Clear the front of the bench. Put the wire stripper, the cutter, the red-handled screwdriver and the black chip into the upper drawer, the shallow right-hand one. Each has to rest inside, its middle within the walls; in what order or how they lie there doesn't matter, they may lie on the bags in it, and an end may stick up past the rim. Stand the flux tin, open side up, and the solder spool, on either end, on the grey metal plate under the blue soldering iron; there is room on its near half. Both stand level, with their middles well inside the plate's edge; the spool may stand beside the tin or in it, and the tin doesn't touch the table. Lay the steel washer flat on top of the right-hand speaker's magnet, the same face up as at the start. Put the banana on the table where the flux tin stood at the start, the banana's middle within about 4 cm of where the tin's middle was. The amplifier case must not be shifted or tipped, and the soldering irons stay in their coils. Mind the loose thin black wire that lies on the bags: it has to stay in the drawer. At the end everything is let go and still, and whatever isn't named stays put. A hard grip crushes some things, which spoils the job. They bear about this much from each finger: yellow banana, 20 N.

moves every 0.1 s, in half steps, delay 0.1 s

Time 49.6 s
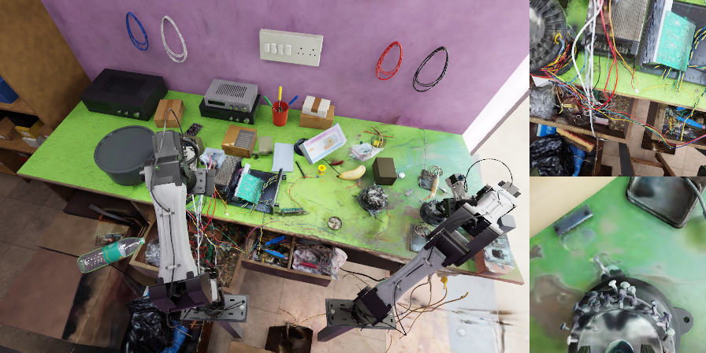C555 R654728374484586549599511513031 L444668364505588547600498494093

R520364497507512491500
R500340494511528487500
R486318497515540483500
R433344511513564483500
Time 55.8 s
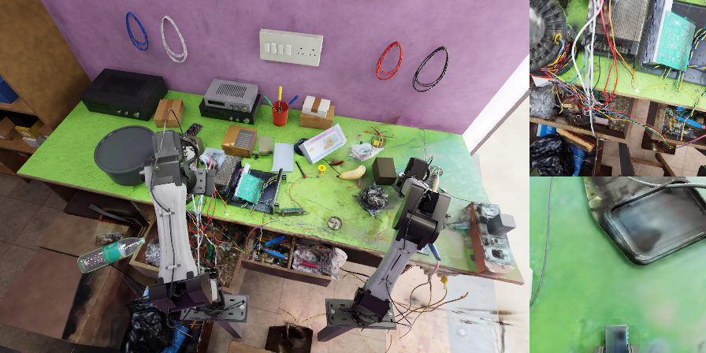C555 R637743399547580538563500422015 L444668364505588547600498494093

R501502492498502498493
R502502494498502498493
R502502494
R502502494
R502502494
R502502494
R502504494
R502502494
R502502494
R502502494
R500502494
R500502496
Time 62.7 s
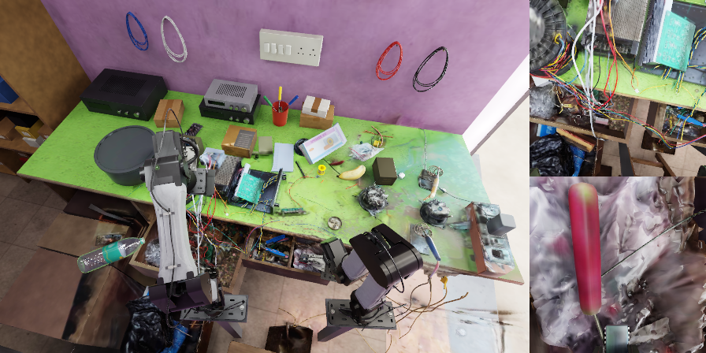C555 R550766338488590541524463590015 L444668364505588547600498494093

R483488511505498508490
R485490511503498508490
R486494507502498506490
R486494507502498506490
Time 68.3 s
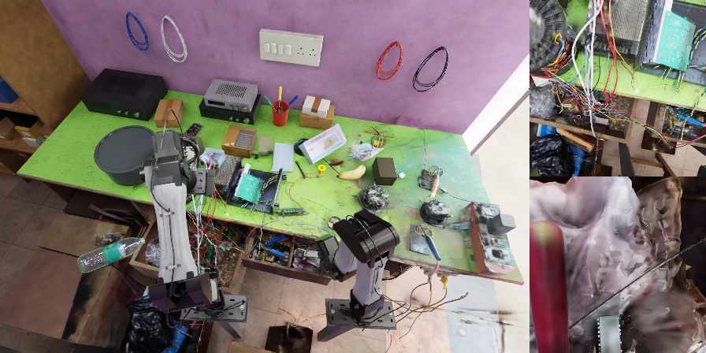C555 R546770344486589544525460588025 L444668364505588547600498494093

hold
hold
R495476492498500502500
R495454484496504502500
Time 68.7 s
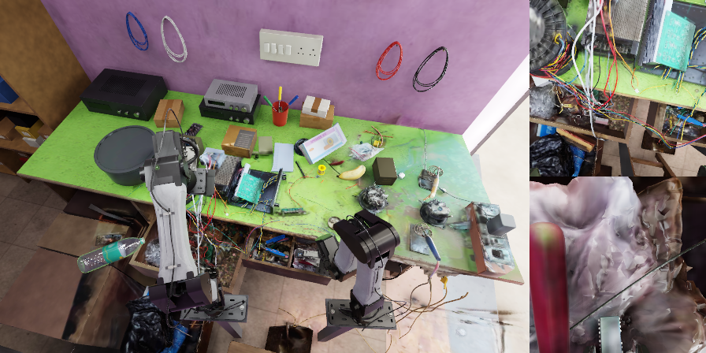C555 R546769343486590542525462589025 L444668364505588547600498494093

R495404486496510504500
R497368492498518506500
R496330532509528515506
R489306577520534525506
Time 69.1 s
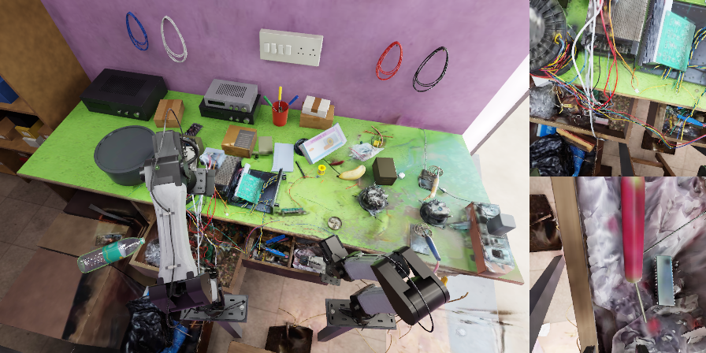C555 R549755330489596525529479593027 L444668364505588547600498494093

R501310594516540525507
R511320599510544523500
R514358635509544519507
R518394665509544515505
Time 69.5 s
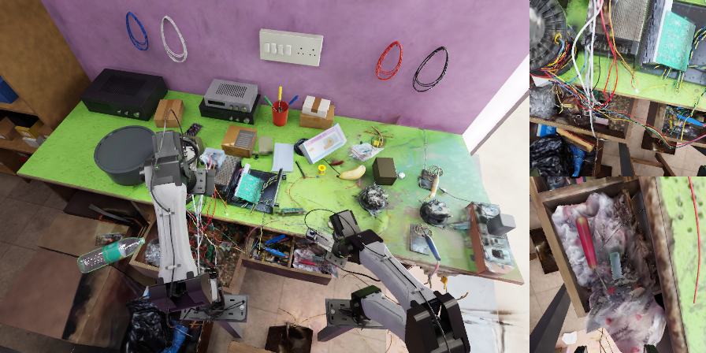C555 R550728341483595527552486584037 L444668364505588547600498494093

R521434681505542510506
R525458683502542506500
R527460689506540504514
R530462690506542504512
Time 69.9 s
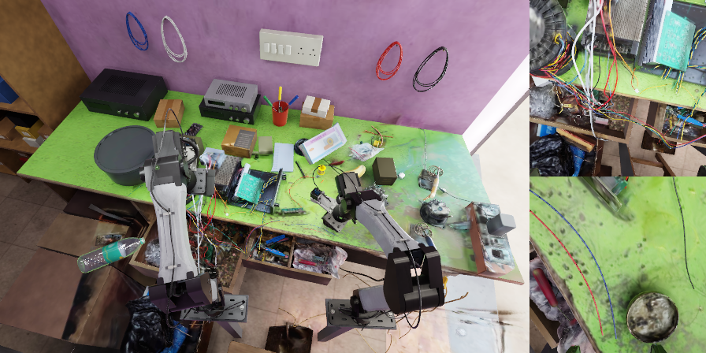C555 R551722367482595524569495572049 L444668364505588547600498494093

R532462692506542502505
R534464692506544502500
R534474692508542501500
R532486690508540501500
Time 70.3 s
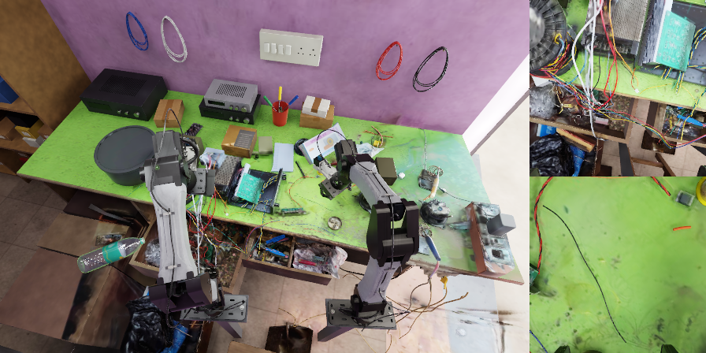C555 R553720395483596523582501557054 L444668364505588547600498494093

R526508665510532499500
R522524641512524497500
R521524599510516495500
R521516575512510493500
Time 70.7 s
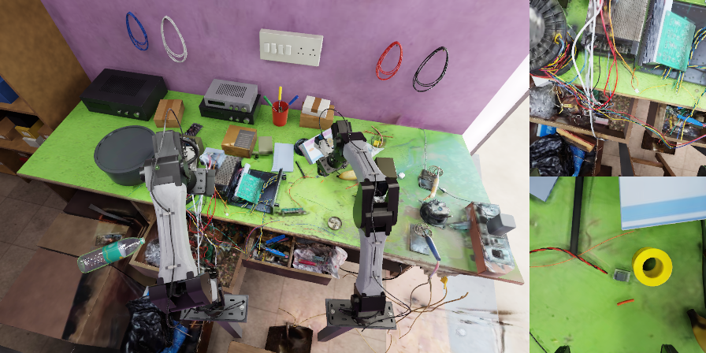C555 R552726415483596524588504547054 L444668364505588547600498494093

R524498550511506491500
R525488538511506491500
R525484534513506491500
R524488532513504491500
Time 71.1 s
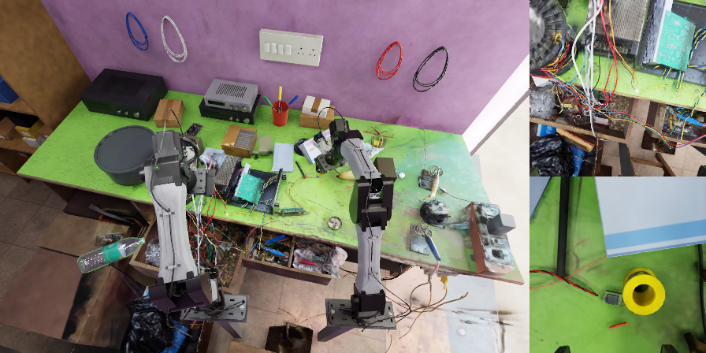C555 R552727417483596524589504546054 L444668364505588547600498494093

R526490530511504491500
R526490530511504491500
R524492526511504491500
R519496519507502491500
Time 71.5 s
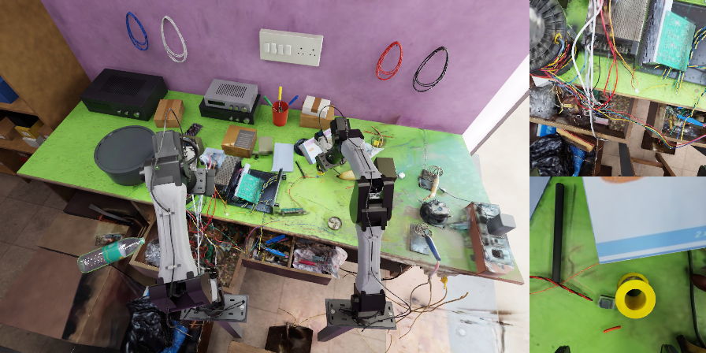C555 R554726420484595527589502545054 L444668364505588547600498494093

R513498507504502494500
R506500504
hold
hold
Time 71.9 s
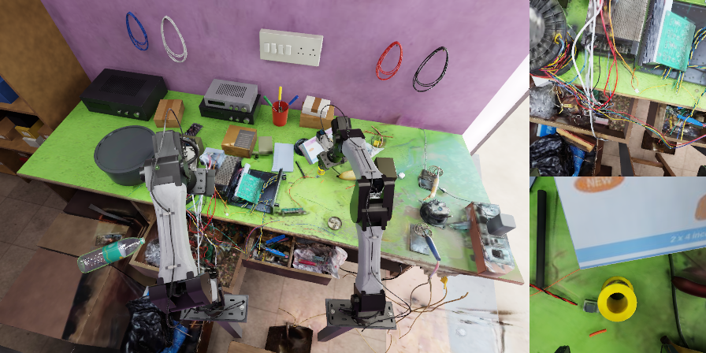C555 R555726421487595529590499544054 L444668364505588547600498494093

hold
hold
R494516504
R493532509
R491550511
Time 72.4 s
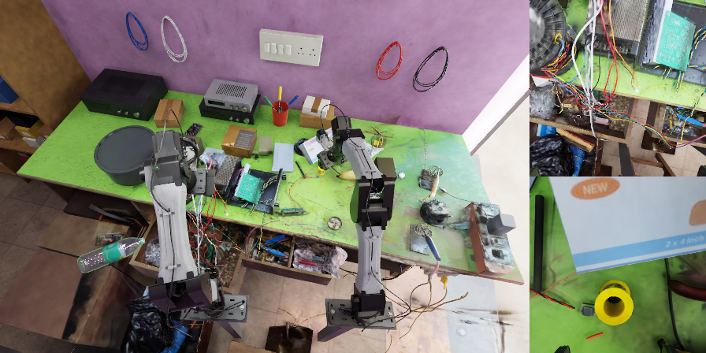C555 R555726423487594532590497544054 L444668364505588547600498494093

R486562507494500500500
R486562503492500501500
R486556501492500501500
R488546501
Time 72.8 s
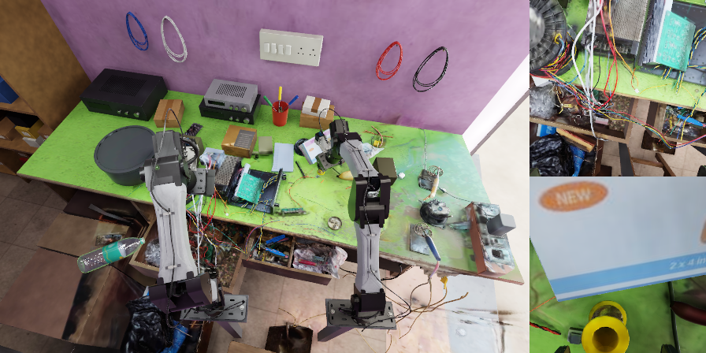C555 R555734425487594530590498544054 L444668364505588547600498494093

R488536501
R488522499
R488514497
R488512495
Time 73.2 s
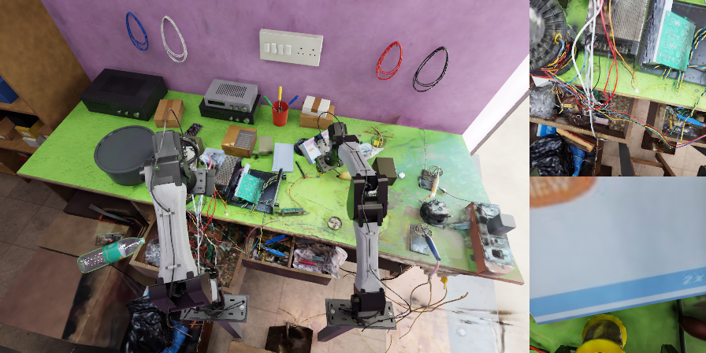C555 R555737426487595530590498544054 L444668364505588547600498494093

R490510495
R490510495
R488510495
R490510495
R490506495
R490504497
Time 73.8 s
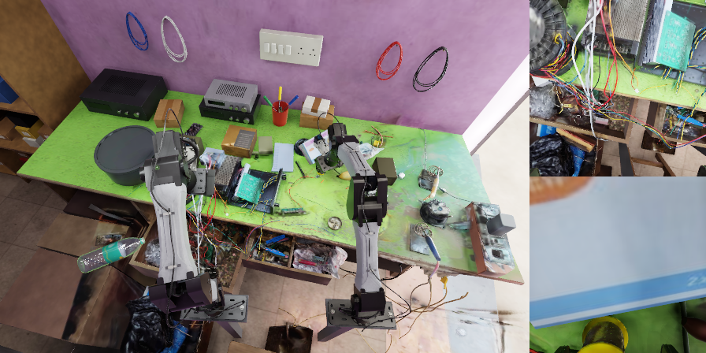C555 R555738426487595529590499543054 L444668364505588547600498494093

R494504496
R498502496
hold
hold
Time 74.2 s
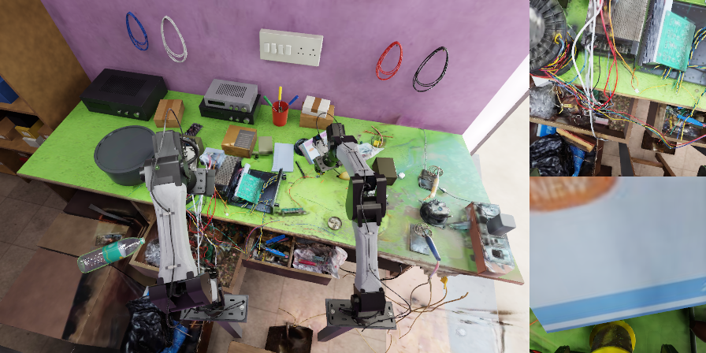C555 R554738426487595529590499544054 L444668364505588547600498494093

hold
hold
hold
R500498500500500500466
R500498500500500500466
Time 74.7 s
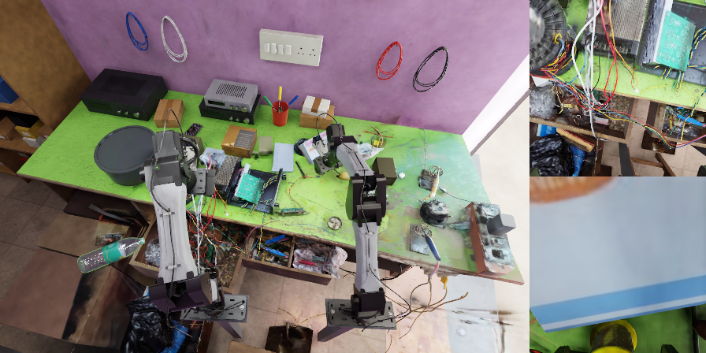C555 R554739425487595529590499544036 L444668364505588547600498494093

R500498500502500500484
R500498502502500500491
R500500500500500500491
R500500500500500500491
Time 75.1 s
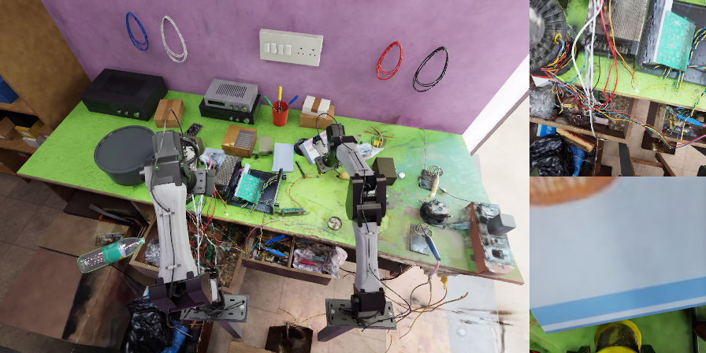C555 R554739426487595529590499544031 L444668364505588547600498494093

R500498500
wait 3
R501478508
R499456516
R501418492
R506392466510502499490
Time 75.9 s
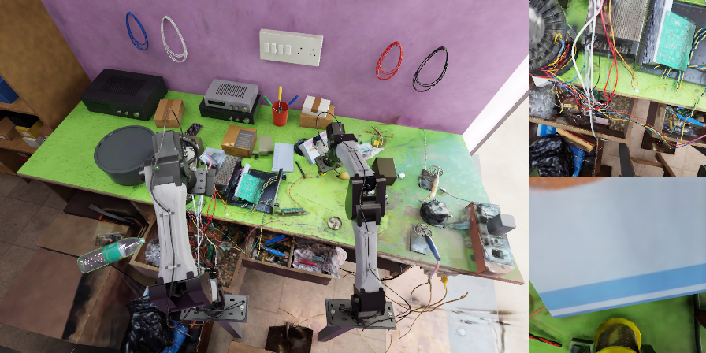C555 R554736424487596525590500544031 L444668364505588547600498494093

R511404407508508499490
R515406377514514501490
R516424362516518501490
R518450354510520501490
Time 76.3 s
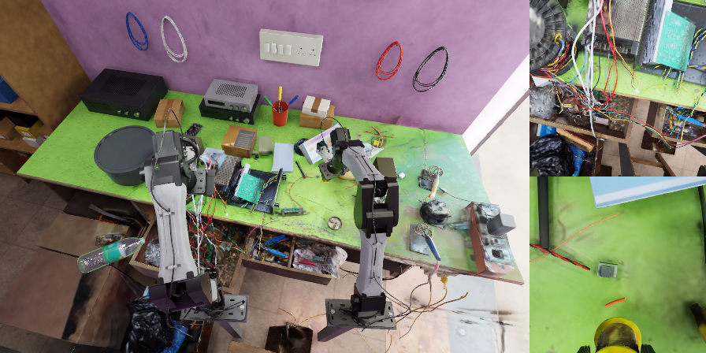C555 R556728404489596526592500539031 L444668364505588547600498494093

R518468352508520499490
R518474354508520499490
R515472369510520499490
R514474381510520501490
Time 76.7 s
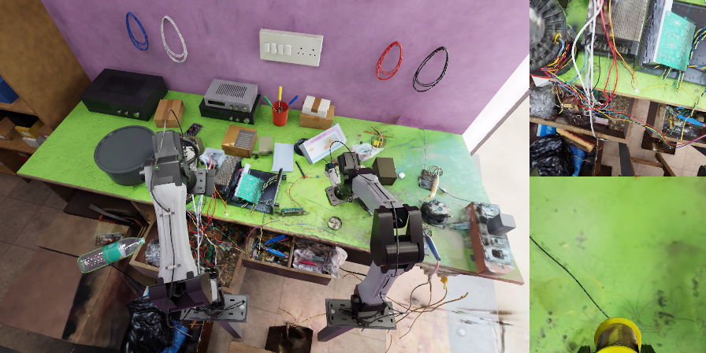C555 R559728376492596526595500530031 L444668364505588547600498494093

R510496419510516501490
R507518451508512499490
R503530486506506500490
R502530500504504500490
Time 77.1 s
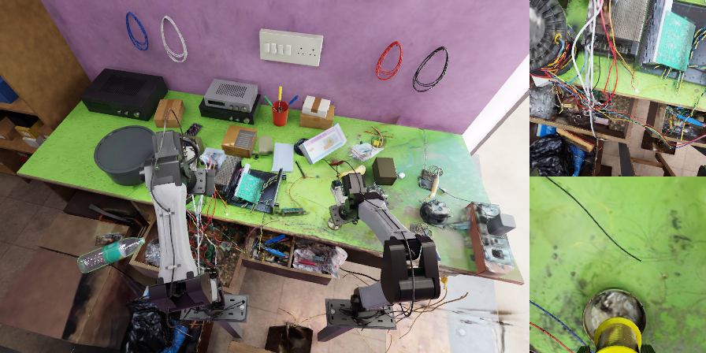C555 R560732363494596528597499524031 L444668364505588547600498494093

R501518512506502500490
R501518510
R501518508
R499514508
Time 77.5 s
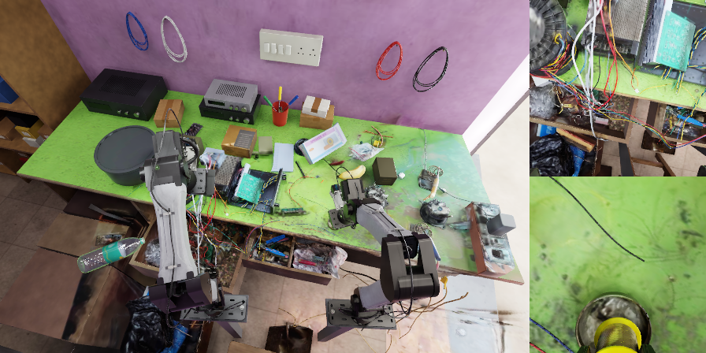C555 R560736364494595530597499524031 L444668364505588547600498494093

R499506508
R499500508
R499498508
R499498508
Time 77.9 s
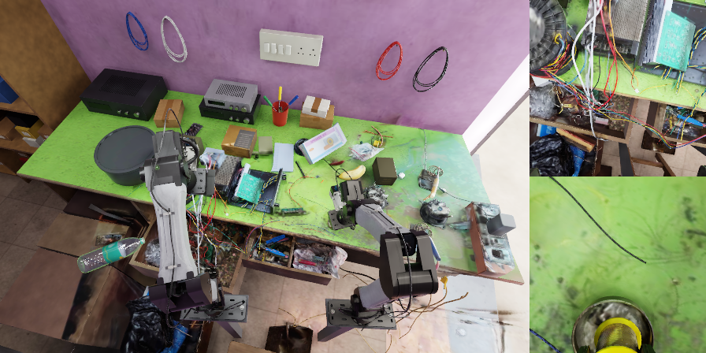C555 R560737364494595530597499524031 L444668364505588547600498494093

R501498508
R500498506
R500496506
R500498506
R500496506
R500496506
R500496504
R500498504
R500496504
R500496504
R500498504
R500498502
R500498502
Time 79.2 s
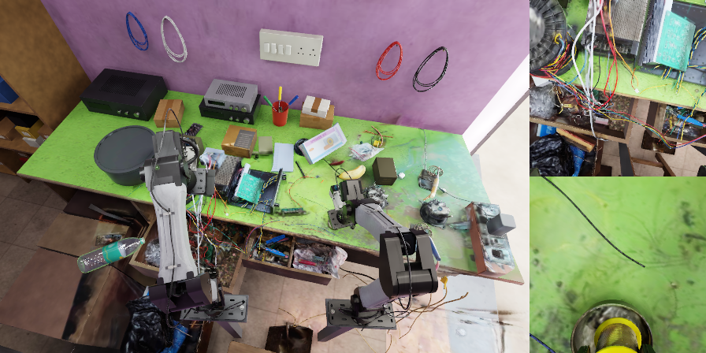C555 R560737365494595531597499523031 L444668364505588547600498494093

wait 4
R500498502502500500531 L522510498504504500500
R500498502502500500531 L546518499508510499500
R497482514500500500517 L590538492516518499500
R496464524 L617548486522522498500
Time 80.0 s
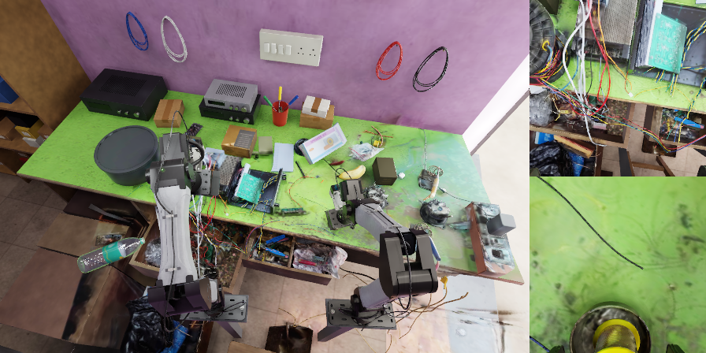C555 R560736366494595531597498523060 L452670365509585551599498485093

R500424532500510502500 L635560478522524496494
R504396528500520502500 L635564478522522494494
R520414549504550504500 L633570482520520493494
R531442568506576506500 L631574483520518493500
